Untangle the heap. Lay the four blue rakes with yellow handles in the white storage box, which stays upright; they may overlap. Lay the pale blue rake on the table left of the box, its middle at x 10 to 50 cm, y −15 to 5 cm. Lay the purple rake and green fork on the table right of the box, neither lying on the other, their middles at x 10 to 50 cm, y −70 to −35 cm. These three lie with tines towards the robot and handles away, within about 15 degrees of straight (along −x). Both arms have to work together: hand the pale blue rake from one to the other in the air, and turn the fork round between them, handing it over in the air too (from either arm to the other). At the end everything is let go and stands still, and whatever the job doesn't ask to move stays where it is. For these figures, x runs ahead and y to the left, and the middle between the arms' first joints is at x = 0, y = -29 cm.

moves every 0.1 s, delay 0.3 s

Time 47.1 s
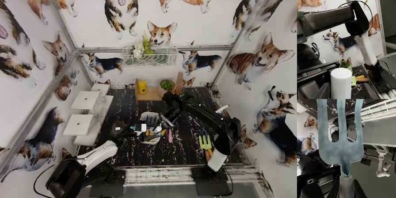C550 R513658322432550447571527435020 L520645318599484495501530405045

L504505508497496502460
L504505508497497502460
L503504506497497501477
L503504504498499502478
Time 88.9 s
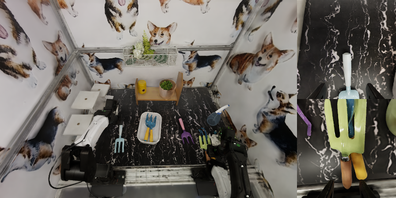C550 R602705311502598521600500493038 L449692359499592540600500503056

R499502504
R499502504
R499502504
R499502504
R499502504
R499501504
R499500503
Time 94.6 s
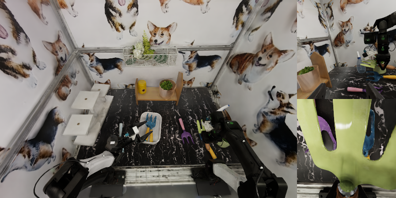C550 R593693326497599514600502505021 L506655330586472543549523416056

R502490504501503498490 L501501496
R503491503501503498490 L501501496
R503492503500503498490 L501501496
R503492503501503498490 L501501496
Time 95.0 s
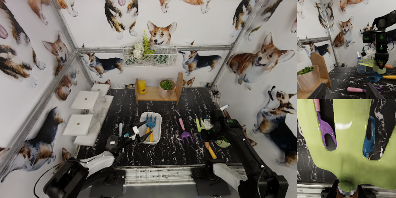C550 R592691328497599515600502506021 L506655330586472543549523416056

R503492503501503498490 L501501496
R504492503501502498490 L501501496
R504492503501502498490 L501501496
R504492503501502498490 L501502497
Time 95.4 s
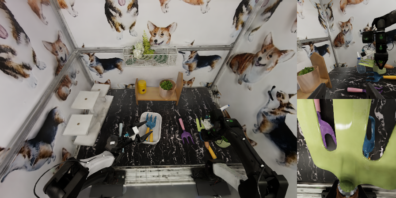C550 R592691328497599515600502505021 L506654330586472542549523416056

R503492503501502498490 L501502497
R503492503501502498490 L501501497
R504492503501502498490 L501501496
R504492503501502498490 L501501496
R503492503501502498490 L501501497
R504492503501502498490 L501501497
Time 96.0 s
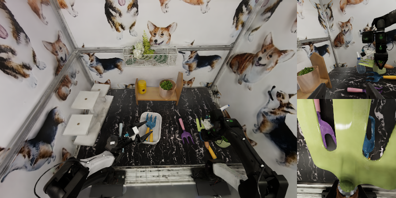C550 R592691328497599515600502505021 L506655329586472542549524416056

R504492503501502498490 L501501497
R503492503501502498490 L501501496
R503492503501502498490 L501501496
R504492503501502498490 L501501497
R504492503501502498490 L501500498
R503492503501502498490 L501500498
R504492503501502498490 L501500498
R504492503501502498490 L501500498
R504492503501502498490 L501500498
R503492503501502498490 L501500498
R504492503501502498490 L501500498
R503494502501502498490 L501500498
R503496501
R503496501
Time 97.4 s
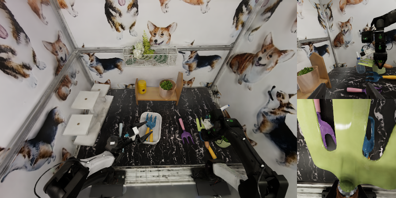C550 R592691328497599515600502505021 L506655329586472542549524416056

R503496501
R503496501
R498494502499504500490
R494493504498505502490
R485489507495509506490
R478486509493512509490
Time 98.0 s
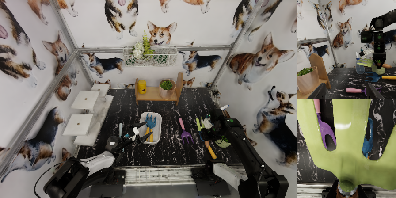C550 R592690328497599515600502504022 L506655329586471541548524416056

R469484509491516513490
R464483509489518516490
R462483507487520517490
R461483506485520517490
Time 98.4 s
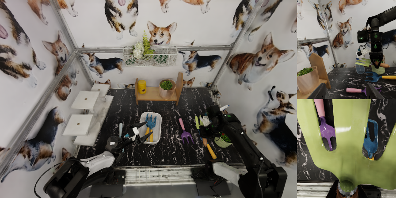C550 R587687332493599510600508497022 L506655329586471541548524416056

R460483504483520517490
R460482503482520516490
R460482502481520516490
R460482501480519515490
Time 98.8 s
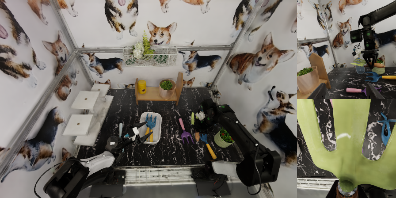C550 R576683336478598501595521479022 L506655329586471541548524416056

R460483501479519515490
R461483500478518514490
R461483500477518514490
R461483500476518513490
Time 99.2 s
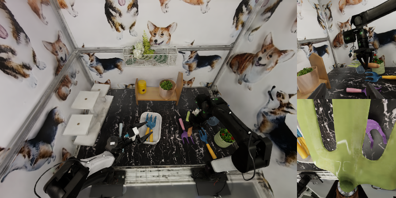C550 R564679339464593490587529460022 L506655329586471541548524416056

R461482499475517513490
R462482499474516512490
R462482498473516512490
R463482498472516511490
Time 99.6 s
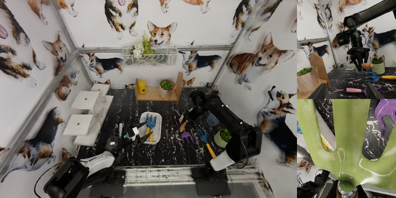C550 R553675342451585480576530442022 L506655329586471541548524416056

R463482498471515510490 L499500501498499499500
R463482498471514510490 L499500503496497497500
R463482498470514510490 L499500507491495493500
R464482497470514509490 L497499512487492489500
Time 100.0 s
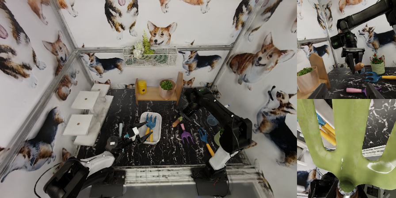C550 R542672343440574470564522427022 L506655329586471541548524416056

R464481498469513508490 L495499516483489486500
R464481499469512508490 L493497519481486483500
R465482500468512507490 L491495520480485482500
R466483499467512507490 L490495522479484481500
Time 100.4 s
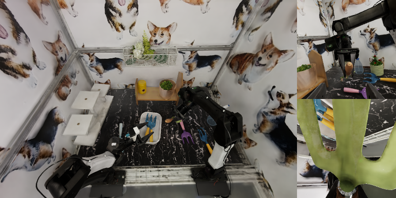C550 R532669345431561462554509416022 L507656330584471547552512415056

R467484500467511506490 L489495523479484481500
R470484500470509506490 L490495522481485483500
R474486502475508505490 L490493520485487485500
R479487501478507505490 L491491519487488486500
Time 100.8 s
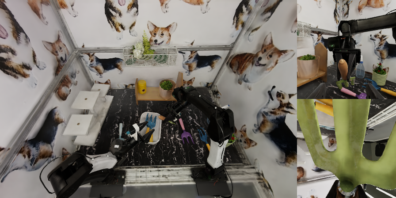C550 R522667345424547455545489412022 L507657333574471561561488421056

R482488502481506504490 L494494516489490489500
R484489502483505504490 L496496514490492491500
R485491502484504504490 L497497513491493492500
R487491501486503503490 L498497511492494494500
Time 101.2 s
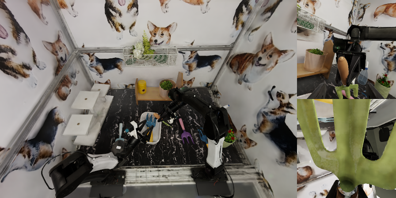C550 R515665346420536452540474412022 L505656337562471573566469431056

R487491501486503503490 L499497510493495494500
R487491501486503503490 L499497510493495494500
R489492501487503503490 L499496509494496495500
R491494501489502503490 L500496507496497496500
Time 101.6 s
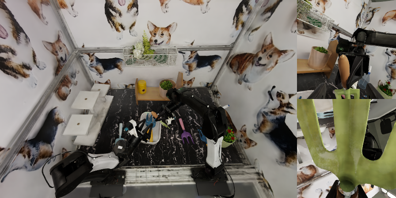C550 R513664346418532452538467414022 L504657339557473577567461437056

R494495501491502503490 L500496506498497498500
R496496500492501502490 L501496504
R496497499493501502490 L501495504
R497497498493501502490 L501495504
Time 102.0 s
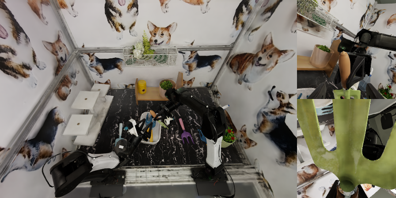C550 R511663347417529452537464414022 L504657340554475580567456440056

R497497498493500502490 L501494503
R497497497493500502490 L501493503
R498497497493500502490 L501493503
R498497497493500502490 L501494503
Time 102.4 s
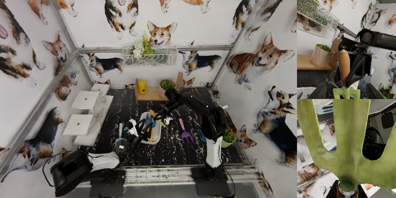C550 R511663348417528452537464414022 L504658340554475580568456441056

R498497497493500502490 L501493503
R498497497493500502490 L501493503
R498497497493500502490 L501494503
R498497497493500501490 L501493503
R498497497495500500490 L501493503
R499497498 L501493503
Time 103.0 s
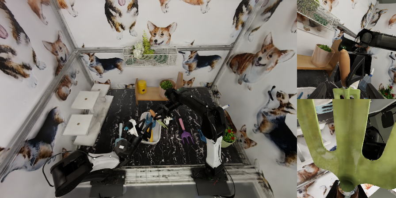C550 R510663347416526452537462415022 L504658340554475581568456441056

R499497499 L501493503
R500497499 L501493503
R500497500 L501494503
R500498500 L500497502
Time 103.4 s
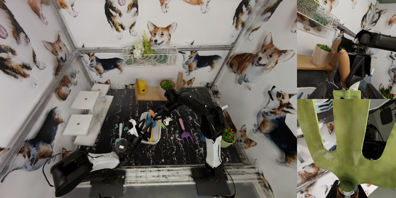C550 R510663347416525451537460416022 L504657340554475581568456441056

R500498500
R500498500
R500498500
R500497500
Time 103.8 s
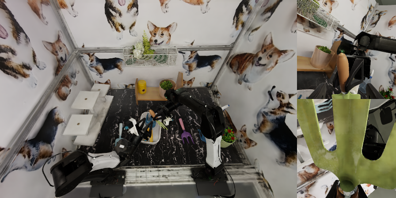C550 R510663347416525451537460416021 L504656341553474581568456441056

R500498500
R500498500
R500498500 L505503506496504503494
R500498500 L511506511493507507494
R500498500 L514497519492509507500
R500498500 L515490524492509507500
R500498500 L517492524493508506495
R500498500 L518497521493507505495
L517506514494506505500
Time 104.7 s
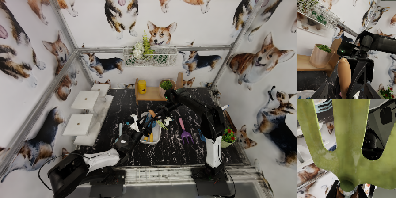C550 R510663347416524451537459417021 L506653347556480580567455441050

L514511511495504505500
L509509506497503503500
L505504503
L502501501500502500460
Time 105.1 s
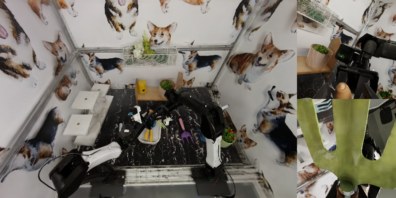C550 R510662347416524451537459417021 L510651353560486579566454441046

L502499501501502500460
L501499501501501500477
L502498500501502500478
L502498500501502500478
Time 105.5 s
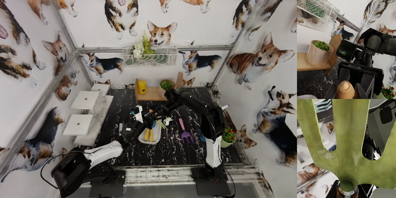C550 R510662347416524451537458417022 L511652354561488579567454442023

L502498500501502500478
L502498500
L502498500
R500500500501500501528 L502498500
R500500500501500500528 L503498500
R500500500501500500524 L502498499
L501496500
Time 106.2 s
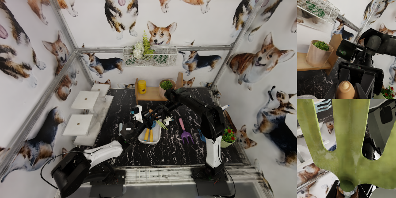C550 R510662347416524451537459417024 L511652354561488578566454441023

L499494500
L499494500
L499494501
L499494501
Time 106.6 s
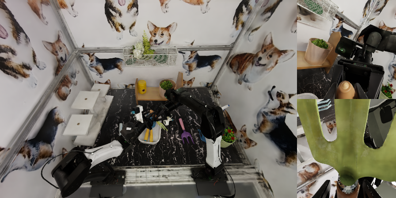C550 R510662347416524451537458417048 L512654353563490577566454440023

L499494501
R505500503503501500500 L498493500502499498490
R510499505505502499500 L498492500502499498490
R519497510509504498500 L498492500502499498490
R528495514514505497500 L498493500502499498490
R535496513520505495495 L498493500502499498490
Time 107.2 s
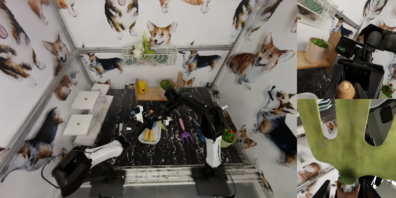C550 R510662347416524451537459417048 L512654354563490577566454440023

R537499509522503493495 L498493500502499498490
R534506498524499491500 L498493500502499498490
R531514490524496490500 L498493500502499498490
R529520485525493489500 L498493500502499498490
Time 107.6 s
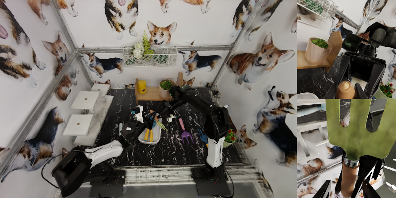C550 R517659352414531460532472409044 L512654354563490577566454440023

R529521485526492488500 L498493500502499498490
R530521487528491488500 L498493500
R531521488528490488500 L499494500
R532522489528489488500 L498497498501499500490
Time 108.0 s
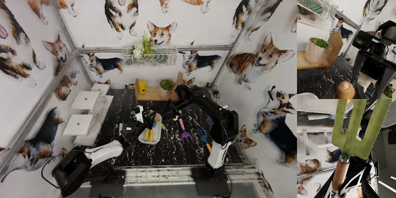C550 R525661348418545465535490407044 L512654353563490577566454440023

R532523491528488488500 L497499495500498500490
R533524491528488487500 L499502492496498503490
R534524492528487486500 L501506490492497505490
R535523493528487486500 L508513491485498510490
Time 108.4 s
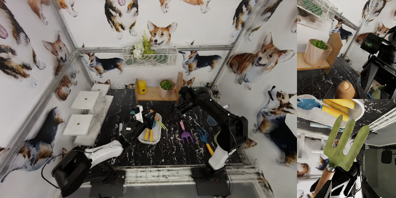C550 R532664342425559470543508410044 L511652354562488577566454440023

R536523494527486486500 L513518495479498513490
R537524495526485485500 L516525498474497515490
R537524495526485484500 L517533498471497517490
R538524495525484483500 L517542497469497519490
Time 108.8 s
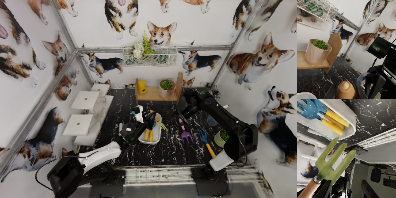C550 R540669338435572477555524420044 L513649351561494579568452444023

R539524495525484483500 L516549498467497521490
R540523497524483482500 L515555496467497521490
R541523497523483482500 L513555494467497521490
R541523498522483481500 L512554491468497521490
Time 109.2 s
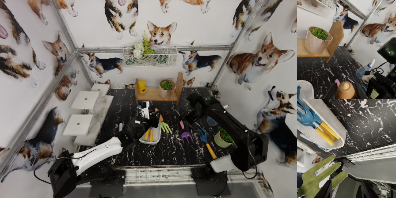C550 R549673333446583486568533435044 L521650352560518578573448456023

R542523498521482480500 L511552490468497521490
R542522498521482479500 L510551489468497520490
R542521499520482479500 L509552487468497520490
R543521499519482478500 L509554484468498520490
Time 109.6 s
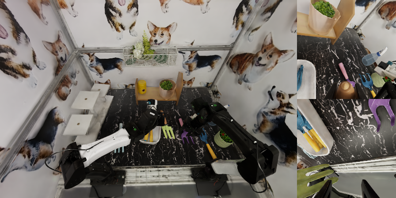C550 R559678329460591495581533452044 L528658353554546570581449471023

R543520499518482477500 L508554482468498520490
R544520500517482476500 L507555480468499520490
R544519500516482475500 L506554480468499520490
R544518500515482475500 L505554478468499520490
